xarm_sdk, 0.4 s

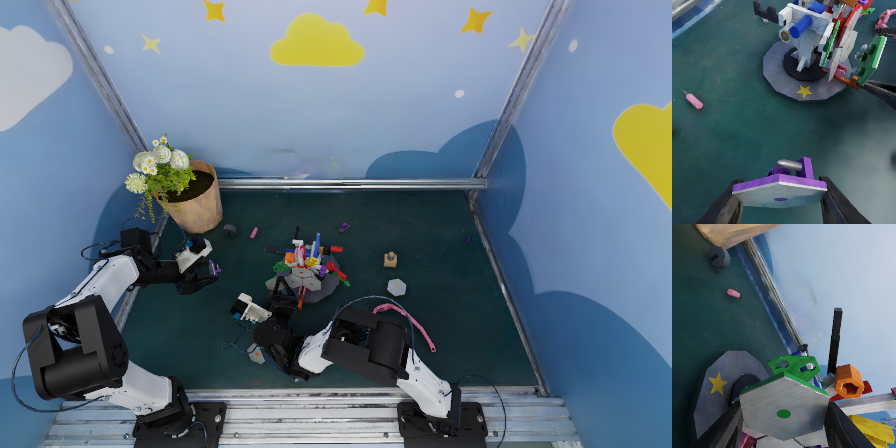R 289 99 123, 99 14 -6, 11 -46 88, 53. L 327 278 146, 40 -68 -61, -87 -50 -1, 54. Camera -122 -54 889, 63 0 -77, 0 -100 0
right.set_servo_cartesian([289.1, 99.5, 122.8, 93.6, -27.8, 96.3])
right.set_gripper_position(483)
left.set_servo_cartesian([326.7, 277.6, 145.8, -178.8, -52.3, -61.2])
left.set_gripper_position(485)

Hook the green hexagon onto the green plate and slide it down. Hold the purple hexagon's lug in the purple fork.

right.set_servo_cartesian([313.6, 94.5, 126.1, 90.2, -31.3, 93.9])
right.set_gripper_position(111)
left.set_servo_cartesian([329.2, 268.7, 144.4, -180.3, -55.7, -61.0])
left.set_gripper_position(112)
